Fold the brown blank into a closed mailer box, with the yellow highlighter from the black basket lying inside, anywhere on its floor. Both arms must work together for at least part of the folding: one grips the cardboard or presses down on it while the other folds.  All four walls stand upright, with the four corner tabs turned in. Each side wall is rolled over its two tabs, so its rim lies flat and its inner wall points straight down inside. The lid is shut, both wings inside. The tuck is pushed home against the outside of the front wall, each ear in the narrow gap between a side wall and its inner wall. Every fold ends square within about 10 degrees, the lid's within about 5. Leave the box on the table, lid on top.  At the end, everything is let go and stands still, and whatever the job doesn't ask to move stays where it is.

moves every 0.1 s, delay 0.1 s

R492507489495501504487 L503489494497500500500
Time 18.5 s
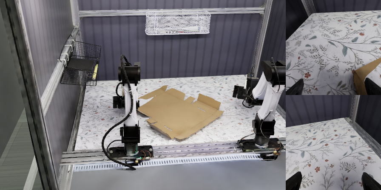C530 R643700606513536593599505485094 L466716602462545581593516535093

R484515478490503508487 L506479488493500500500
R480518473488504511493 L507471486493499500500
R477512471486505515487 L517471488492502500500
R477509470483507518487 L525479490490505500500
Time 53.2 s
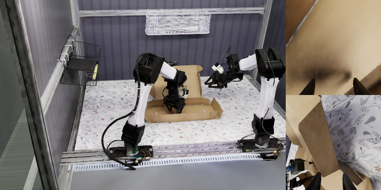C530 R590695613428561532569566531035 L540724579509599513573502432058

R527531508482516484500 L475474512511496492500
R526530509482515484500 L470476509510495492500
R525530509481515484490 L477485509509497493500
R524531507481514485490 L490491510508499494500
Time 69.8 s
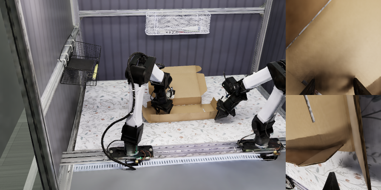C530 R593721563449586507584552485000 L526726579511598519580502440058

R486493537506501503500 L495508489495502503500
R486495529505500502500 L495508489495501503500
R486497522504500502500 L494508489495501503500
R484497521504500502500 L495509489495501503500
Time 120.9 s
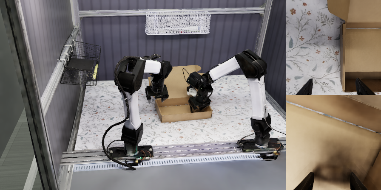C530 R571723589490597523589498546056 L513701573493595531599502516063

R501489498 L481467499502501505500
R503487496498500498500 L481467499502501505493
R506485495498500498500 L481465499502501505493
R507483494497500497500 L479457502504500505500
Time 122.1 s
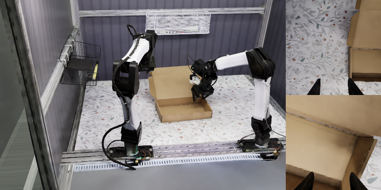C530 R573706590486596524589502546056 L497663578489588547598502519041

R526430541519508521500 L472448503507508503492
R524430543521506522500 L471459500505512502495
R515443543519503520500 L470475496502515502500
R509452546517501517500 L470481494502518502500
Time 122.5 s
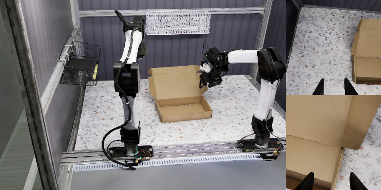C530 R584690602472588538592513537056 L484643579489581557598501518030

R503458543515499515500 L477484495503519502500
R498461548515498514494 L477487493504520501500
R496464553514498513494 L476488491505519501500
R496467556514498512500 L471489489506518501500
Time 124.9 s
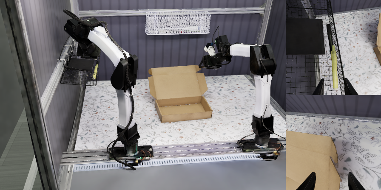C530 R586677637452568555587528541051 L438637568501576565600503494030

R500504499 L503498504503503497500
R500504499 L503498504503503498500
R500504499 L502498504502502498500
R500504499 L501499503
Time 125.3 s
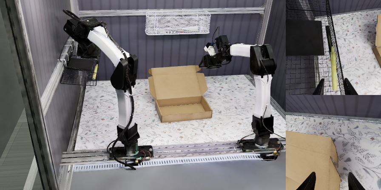C530 R586677637452568555587528541051 L439637568503575566600503492030

R500504499 L500500502
R500504499
R500504499
R500504499
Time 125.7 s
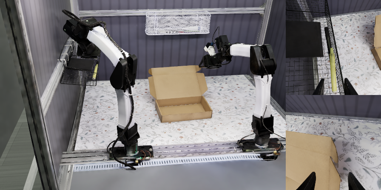C530 R586677637452568555587528541051 L439637569505574567600501491030

R500504499
R500504499
R500503499
R500504499
R500504499 L499505499498496495500
R501504499 L498511499496493490500
R501503500 L497516498495490487495
L496520497494489485495
L495523497493489484495
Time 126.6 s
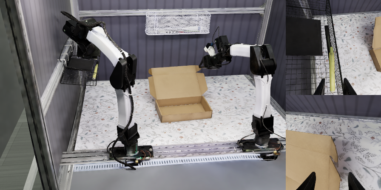C530 R586678637452569554587528541051 L439638569506575565600495496027

L495521497494489485500
L495524497493490486500
L496526496492491487500
L497528498490495491500
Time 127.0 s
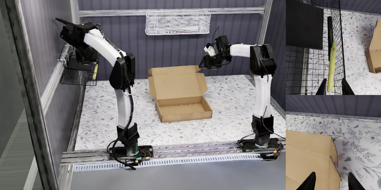C530 R586678637452569554587528541051 L438643568510578562599484505023

L497530499489497493500
L498531499488499495500
L499532498488500496500
L500527499489501498500
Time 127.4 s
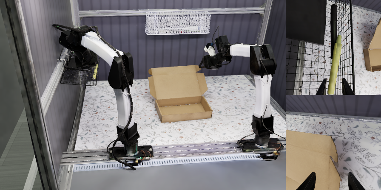C530 R586678637452569554587528541051 L437651567515582556596475510023

L499523498491501499500
L499520499492500500500
L499520498492500500500
L499516499494500500500
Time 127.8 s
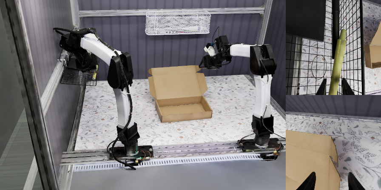C530 R586678637452569554587528541051 L438656567518584551596474510023

L498512499495500500500
L498510499496499500476
L498509498496499500476
L498509498496499500487
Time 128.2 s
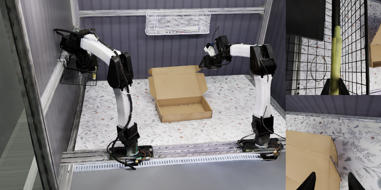C530 R586678637452569554587528541051 L438657567518585549596474510013

L499509498496499500487
L499508498496500500487
L498492500503499503490
L497476502509497506490
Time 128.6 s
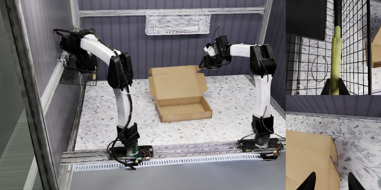C530 R586678637452569554587528541051 L438658567518585549596474510013

L495462502514496509490
L495448503519496512490
L497437501522496514490
L499434499523496514490
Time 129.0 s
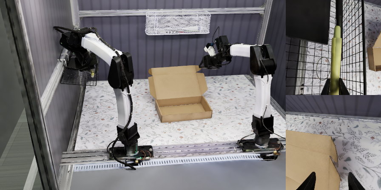C530 R586678637452569555587528541051 L435652568511583554597479512013

L502449500518498510490
L503465501513499506490
L503478503509501503490
L503482502508501503490
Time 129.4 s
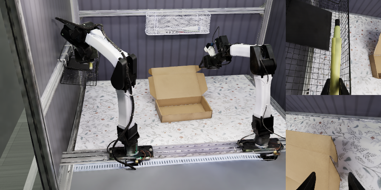C530 R586678637452569554587528541051 L435642568503577563598486513013

L502482502508501503490
L502482502507501503490
L503484501506501503490
L503486500505500503490
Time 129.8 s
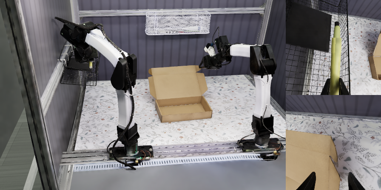C530 R586678637452569554587529541051 L435640568502575566598486512013

L503492500503500501490
L501497500
hold
L498502500
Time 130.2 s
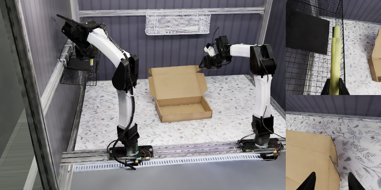C530 R586678637452569554587529541051 L436637568501573569599488511013

L498502500
L498502500
L499502501
L499502501
L499502501
L499502501
L499502501
L499502500
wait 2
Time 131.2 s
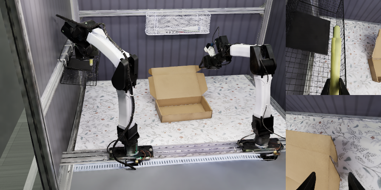C530 R586678637452569554587529541051 L435637568501573569599487512013

hold
L511496498499495507490
L521490497498489513490
L533489500498491514490
L537486502500493513490
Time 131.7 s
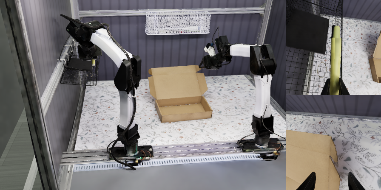C530 R586678637452569554587529541051 L440637569497574567599492514013

L526492504500494509490
L522503509499496505490
L523507513498497503490
L527506514499499503490
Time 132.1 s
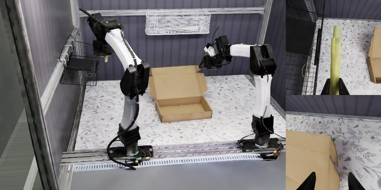C530 R586678637452569554587529541051 L454635571493574567599499512013

L530501514500500503490
L529499514502501504490
L530499515502501504490
L530504514502502503490
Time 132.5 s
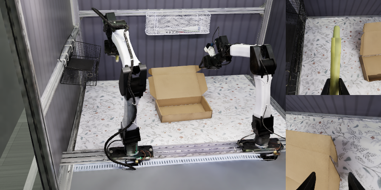C530 R586678637452569554587529541051 L468636576498576565600500504013

L531506513502502503490
L528508512502502503490
L528510511502503503490
L528513511502504504490
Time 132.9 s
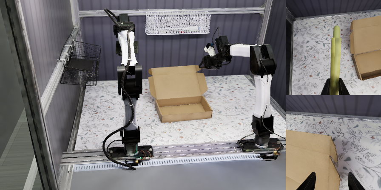C530 R586678637452569554587529541051 L481640580503577564600500494013

L526514510502504504490
L525517508502504504490
L524520507502504503490
L523522506501504503490
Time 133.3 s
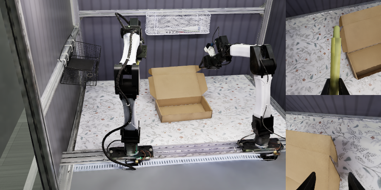C530 R586678637452569554587529541051 L492646582507579561599502486013

L524523505501505503490
L524523505502505503490
L525525505502506503490
L525525505502506503490
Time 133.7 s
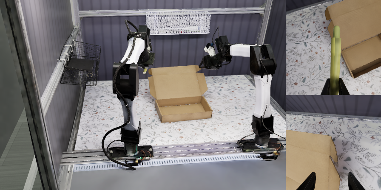C530 R586678637452569554587529541051 L503658582512583555597502475013

L525524506502506503490
L526526506502506503490
L527529507501506503490
L527532507500506503490
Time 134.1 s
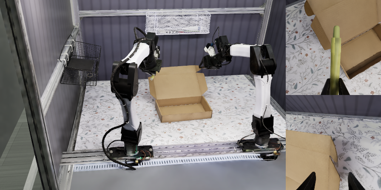C530 R586678637452569554587529541051 L513667581517584551594503465013

L527533508499506503490
L527532507500507503490
L528532507500507502490
L528533505500507502490
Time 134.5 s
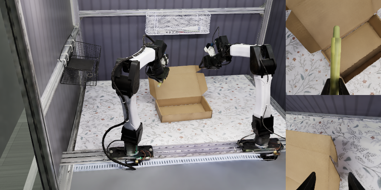C530 R586678637452569554587529541051 L522677581520587545590502456013

L528533505499508503490
L529534505499508503490
L529533504499509502490
L529536503499509502490
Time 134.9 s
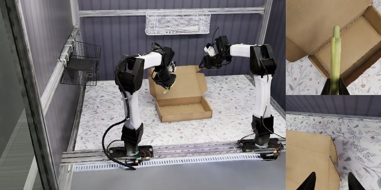C530 R586678637452569554587529541051 L532688582522589540585502448013

L528536503498509502490
L526534503499508503490
L522537503499507503490
L518539502499506503490
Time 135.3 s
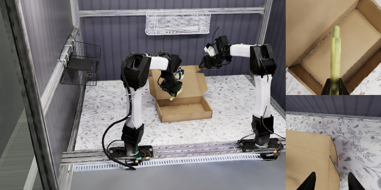C530 R586678637452569554587529541051 L541699582523591534581501441013

L512535501499504503490
L507536500498503504490
L504533500499502504490
L502532500499501504490
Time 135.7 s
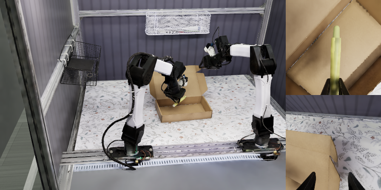C530 R586678637452569554587529541051 L545710582522593529578501438013

L500527499499501503490
L499523498500501503490
L498519498
L498518498500501503490
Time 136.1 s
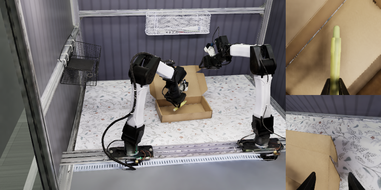C530 R586678637452569554587529541051 L546717583521594528578501438013

L498518498500501503490
L497517497499501503490
L496516495499501503490
L495516494499501503490
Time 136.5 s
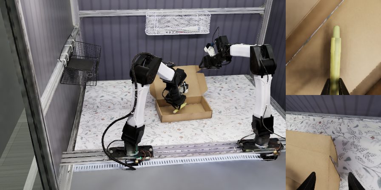C530 R586678637452569554587529541051 L546720583521594527578501438013

L495516494499501503490
L495514494499501503490
L496511495500501503490
L496508496500501503490
